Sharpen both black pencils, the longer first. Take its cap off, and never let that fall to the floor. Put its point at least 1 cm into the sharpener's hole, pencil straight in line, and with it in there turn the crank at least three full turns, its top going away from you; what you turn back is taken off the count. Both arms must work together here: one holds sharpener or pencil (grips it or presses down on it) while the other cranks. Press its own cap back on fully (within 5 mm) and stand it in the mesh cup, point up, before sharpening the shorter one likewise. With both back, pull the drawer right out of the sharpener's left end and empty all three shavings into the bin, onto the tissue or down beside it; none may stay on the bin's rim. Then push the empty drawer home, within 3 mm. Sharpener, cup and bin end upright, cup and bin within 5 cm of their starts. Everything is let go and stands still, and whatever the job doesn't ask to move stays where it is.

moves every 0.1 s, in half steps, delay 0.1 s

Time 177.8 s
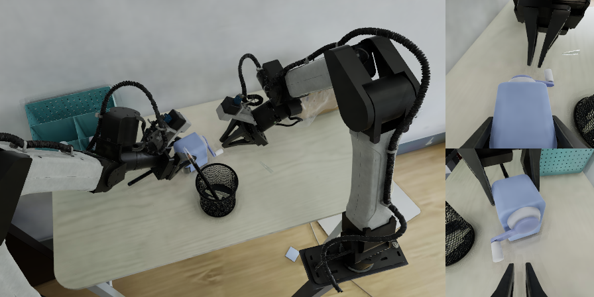C558 R503677364421554472470506595017 L481677354568558545557497418064

R474452478509460469529 L518452522517504489508
R465470470506460473540 L520432531523506487508
R465486470503462474528 L515434526521506488500
R474508480500472480524 L498438510516506493500
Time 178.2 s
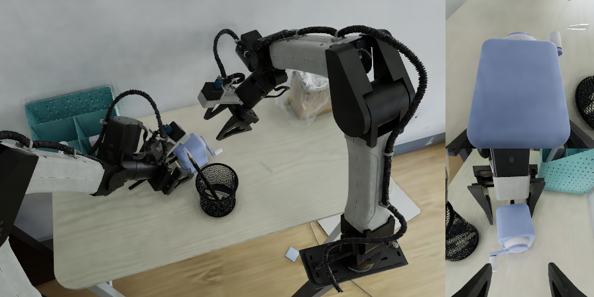C558 R495664365432565465453498588068 L479683350564565541558493419079

R480522488499480484511 L480440496511506498500
R482538490498490489505 L462442488511506504485
R475546495501494494500 L452452477510506508485
R464560486 L452472474508508510470
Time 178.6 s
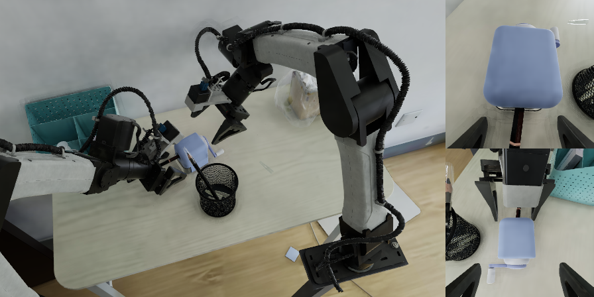C558 R491663363439569461444497583085 L474681348561569539560492420070

R457574481497500495500 L456486476508510510478
R466576476491502492500 L470486489513510507479
R475570482490504490500 L480480500516508503490
R485552495493506492500 L496468511521508498495
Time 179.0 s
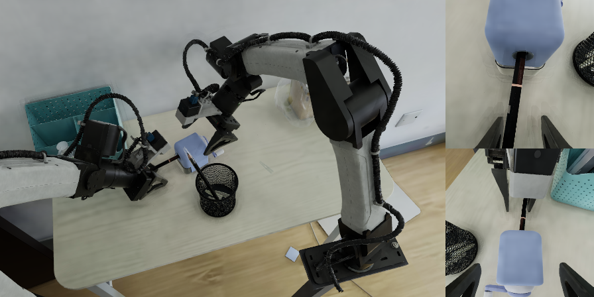C558 R486668358440569459441498581085 L466684342556575534559492420038

R491544502495506493500 L502458519523506497500
R495538505495504493500 L505456524524506495500
R495534505495502495500 L507456526524506495500
R495534503495502495500 L507456526522506494500
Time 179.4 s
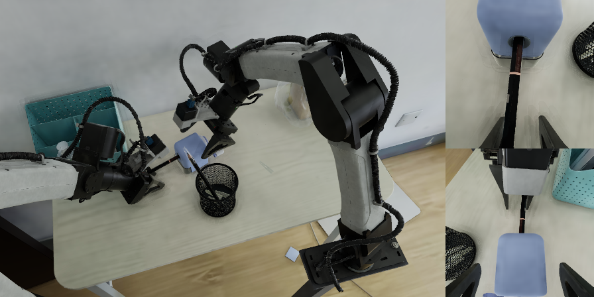C558 R486670357440569459442499581085 L465684340556576533558493419035

R495534503495502495500 L507458526522504492500
R495528503497502495500 L507460524520504494500
R497516503 L508468520516504493500
R498504502 L509480514511504494500
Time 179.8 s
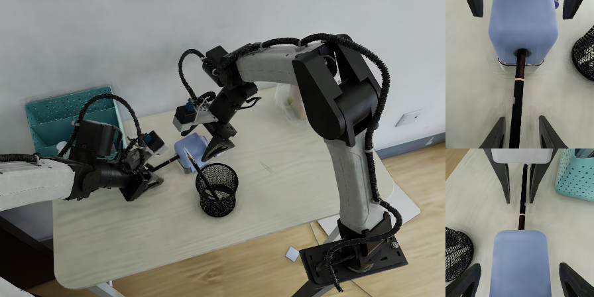C558 R485674357442569458443502582085 L465681342556574537558497418035

R498500502 L508488510507502495500
L507492506
L506496501
hold
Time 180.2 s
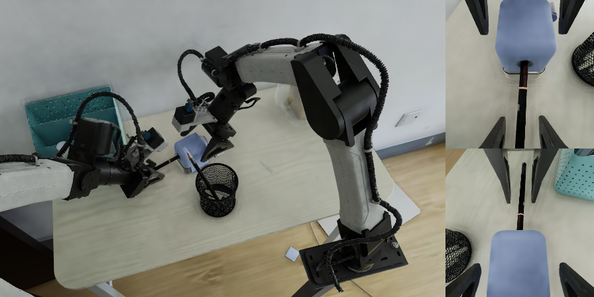C558 R485675358442570458443502582085 L465679344558571540557500418035

hold
hold
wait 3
R502500500 L499502494494504501493
R502498498 L498502489491508502493
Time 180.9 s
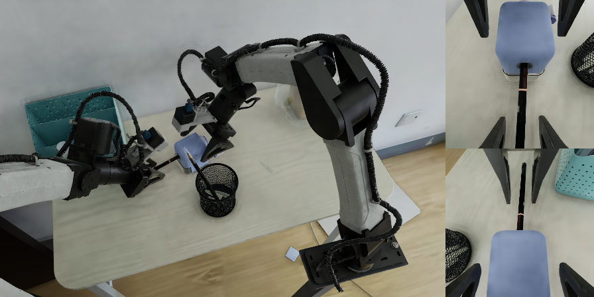C558 R485675358442570458443502582085 L466679344558571540556499417032

R504498499500500500462 L499496496493510505490
R502498498500500500462 L499488504497512505494
R503498497500500500481 L499486512499508504475
R504498499500500500492 L498492510499506504477
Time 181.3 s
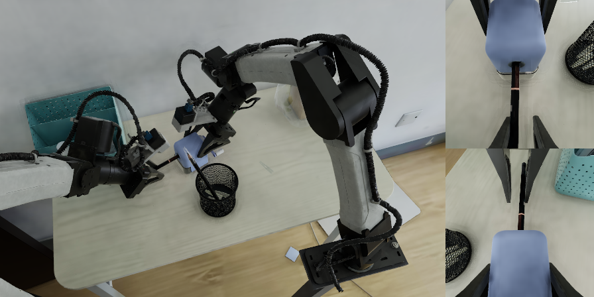C558 R485675358442570458443502582057 L466678343559572536553498415016

R504498499500500500492 L495500503497504503492
R504500499500500500492 L498500502497504503495
R502500498 L498500502497504503495
L500500502495504503495
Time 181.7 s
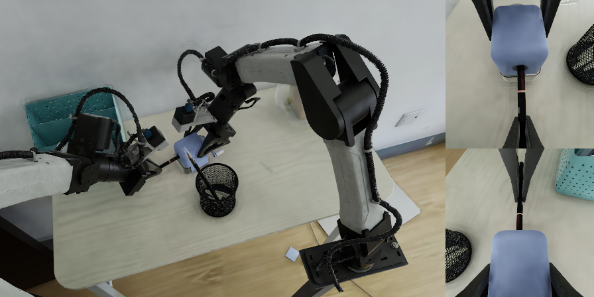C558 R485675358442570458443502582057 L466678344559572536553499415006

hold
hold
L498504498
L495504495
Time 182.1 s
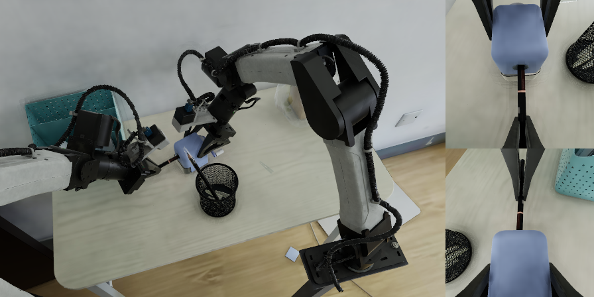C558 R485675357442570458443502582057 L465677344558574534552499414006

L486504487
L480504479
L469504471497500497495
L463506462
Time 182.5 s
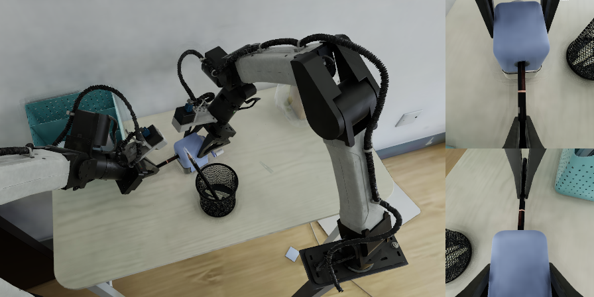C558 R485675357442570458443502582057 L464677344559573534551499414006

L454506449
L450506444494500499495
R502500498500500500530 L451496441492500500495
R502500498500500500530 L454488437490500500495
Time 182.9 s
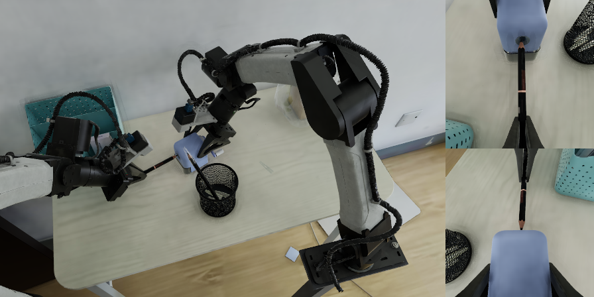C558 R485675357442570458443502582062 L457677339559573534552498414006

R500496500500500500519 L467458444490500500495
R495488505 L477436452490498500495
R503482507500500500500 L496422469488484491495
R512474509 L506412489487472485495
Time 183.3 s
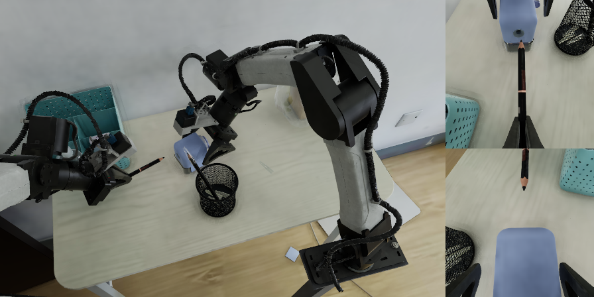C558 R486676356443570457443504582085 L451669334559573534552498415006

R524460520501502496500 L518426492475448472495
R536444532503504495500 L527444489465432462495
R540438543507522487489 L532458484457418454495
R541438539509536477489 L528468485451408453495
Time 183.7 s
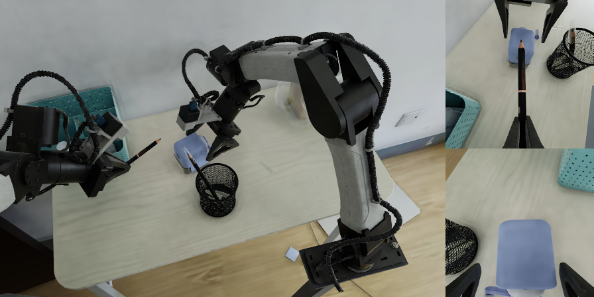C558 R490673360443572459446504584081 L456654333561567541568481429006

R541448521506556462479 L521478488449406452495
R541462507502574451485 L520482492451408453495
R560492494495588446477 L513488497460422459495
R571510493496594444484 L508492500468436467495
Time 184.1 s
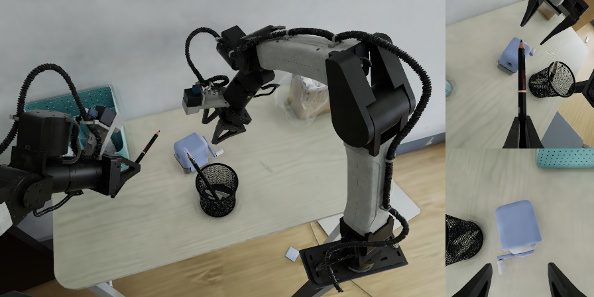C558 R496666362449582475468509594057 L462649329560565546580456459006

R590526489498598444479 L496498507480454477495
R602534491501598445487 L492504510488466487495
R604540491503598446488 L489504512497476493495
R600544493505596446494 L490504510501482496495
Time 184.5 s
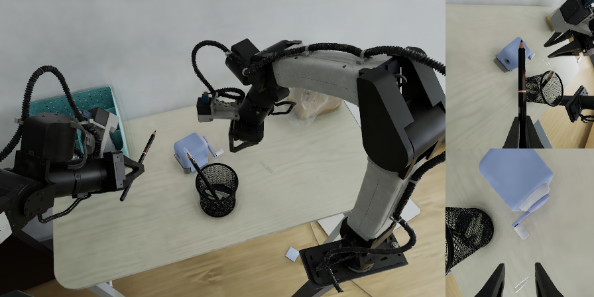C558 R514671355472595490521517596031 L464648328558565548580443481006

R589548494507592448500 L492502510502486498495
R583550493506588452500 L492502509504486499495
R562538499506572464500 L494502507504490499495
R540526502507558475500 L495500505504494501495
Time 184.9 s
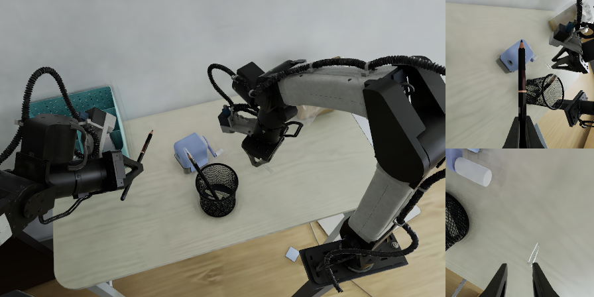C558 R526679351492599493556510582028 L463649329556565551580443484006

R521512508509538486500 L496498507
R510506508508522491500 L499498504
R504504509507512495500
R502502509507506495500
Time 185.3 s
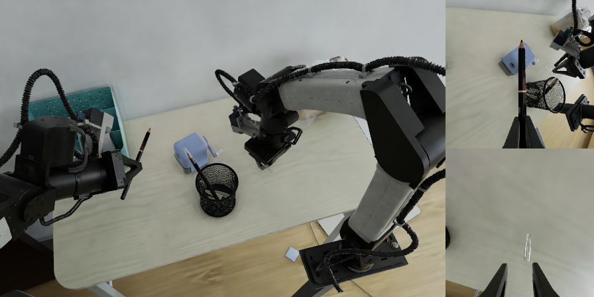C558 R529681351498600495571504571028 L463649330555564553581443485006

R500502508507504497500
R500502508507504497500
R501502506505502497500
R501500506
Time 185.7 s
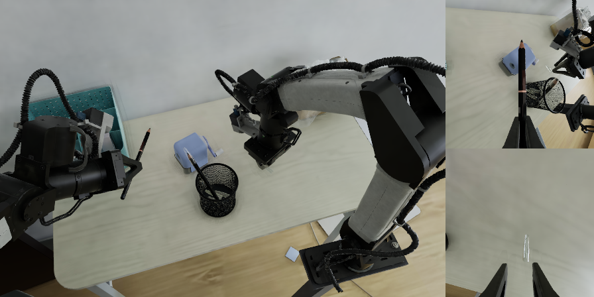C558 R529681351499600497572503569028 L463649330555564553581443485006

R501500504
hold
hold
hold
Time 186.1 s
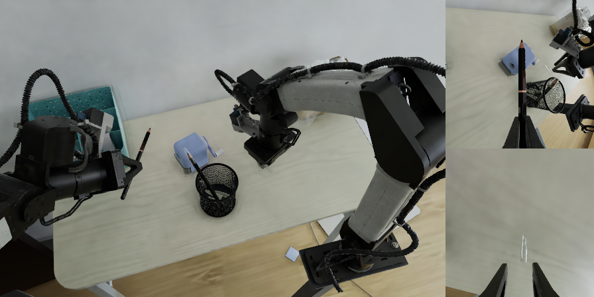C558 R529681352500600498572501569028 L463649330555564553581443485006

hold
R497504503
R496508507502498502500
R498516510502496502500
R501524513502494502500
R504532509498494500500
R505538505498492500500
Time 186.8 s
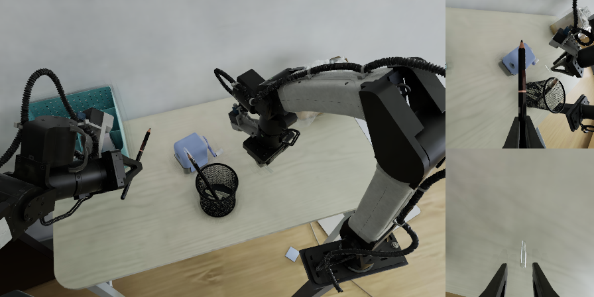C558 R528682353499600500571501570028 L463649330555564553581443485006

R507540504497494497500
R508538502497496497500
R508532502
R509530498
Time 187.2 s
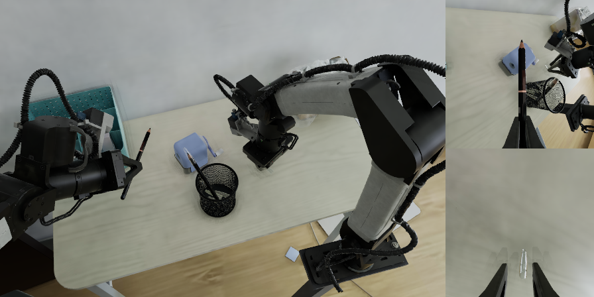C558 R529686353499600500570501571028 L463649330555564553581443485006

R509522498
R508518500
R508514500495498497500
R508514500495498497500
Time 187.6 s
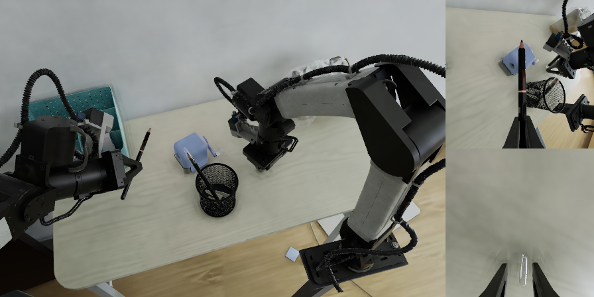C558 R529687353499600500570501571028 L463649330555565553581443485006

R509514498495498497500
R508512500
R506508501
R504504501
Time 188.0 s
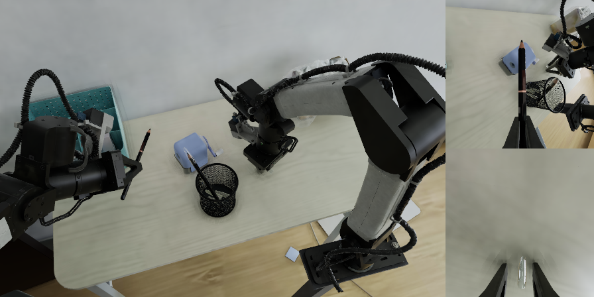C558 R529688353500600499570501571028 L463649329555565553581443485006

R502504500
R502504500
R502504500
R502504500
R502504500
R502504500
R502504500
R502504500
R502504500
R502500500500500500495
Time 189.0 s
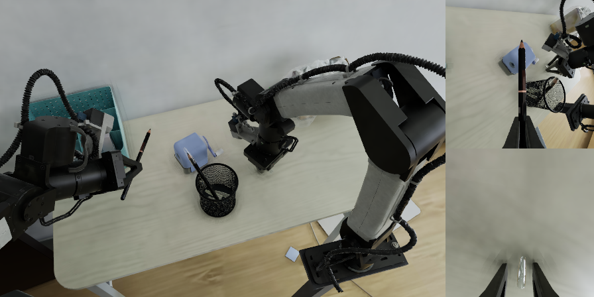C558 R529688353500600499569501572027 L463649329555565553581443485006

R502498500500500500495
R500498500500500500481
R498498498500500500484
R498498498500500500494
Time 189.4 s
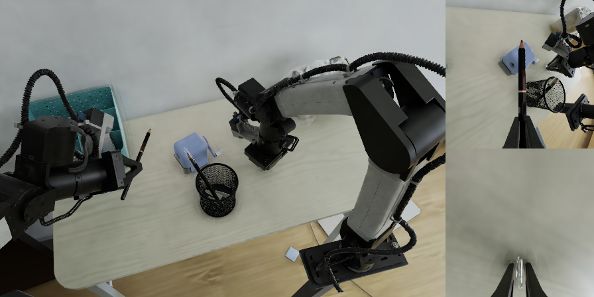C558 R530688353500600499570500572010 L463649329555565553581443485006

R498498498
R498498498
R498498498
R497498497
R498498498
R502490492496500499500
R504480489
R488458491491508502500
R471436494491514506500
R428412511488534516500
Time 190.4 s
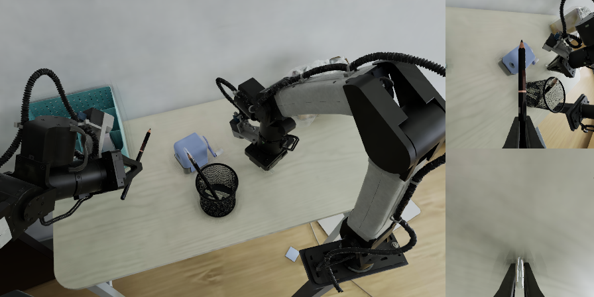C558 R529686354501600498571501570010 L463649329555565553581443485006

R391404522489550524500
R366404525484566529500
R358414523479574530500
R360418521475580530500
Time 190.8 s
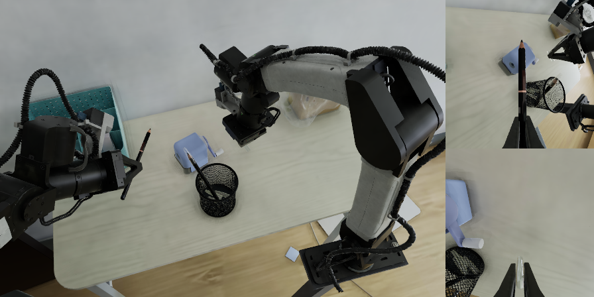C558 R512673362487599501583510555010 L463649329555565553581443485006

R360416523475584530500
R360414525475584531500
R359414529477584532500
R371422522477578530500
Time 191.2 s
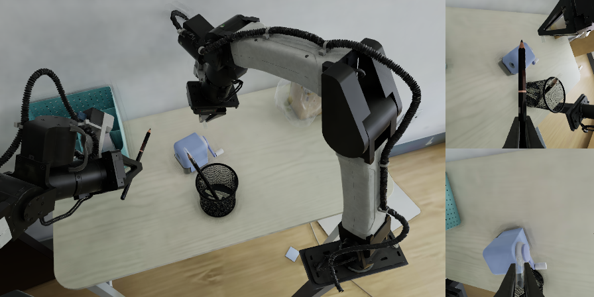C558 R489660370471596504594527520010 L463649329555565553581443485006

R381430513480574528500
R415452486481558521500
R442468467485544515500
R471486461488530508500
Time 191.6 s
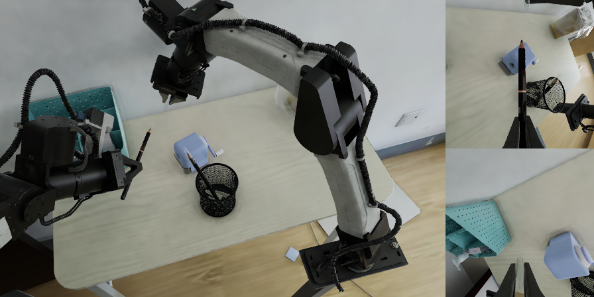C558 R471650372461592509591540489010 L463649329555565553581443485006

R485488466492520507500
R494488480497514505500
R495478493501510506500
R491464502506506509500
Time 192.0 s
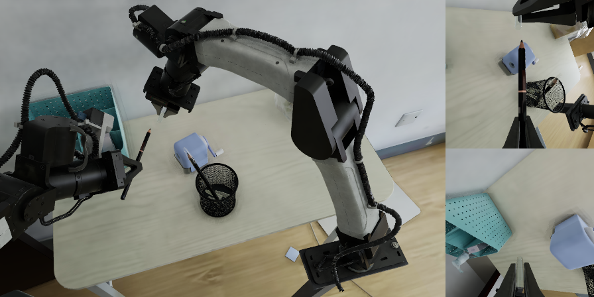C558 R470654366463593505590537478010 L463649329555565553581443485006

R491462502508504510500
R491462502508502510500
R491462502508502510500
R491462502508502510500
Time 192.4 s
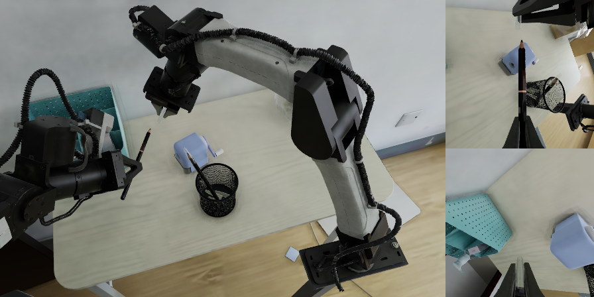C558 R470653366463593505590537476010 L463649329555565553581443485006

R493466503509502508500
R496478501505500505500
R498494502
R500506502
